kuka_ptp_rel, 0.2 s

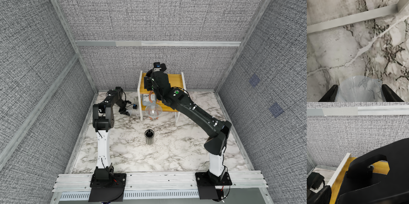R joints 48 112 123 -26 34 13, 442 48 419, 95 21 -23, 21 -98 -6, 77. L joints -1 139 114 -61 23 102, 484 233 33, 7 -40 -91, -96 21 -17, 60. Camera -135 58 882, 65 -2 -76, -1 -100 1

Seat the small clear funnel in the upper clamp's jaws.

R: PTP_REL {A1 0.97, A2 -2.66, A3 -3.37, A4 0.53, A5 1.02, A6 0.30}
R: GRIP(77.6)
L: PTP_REL {A1 0.96, A2 -1.59, A3 2.28, A4 -4.35, A5 0.06, A6 0.73}
L: GRIP(19.1)
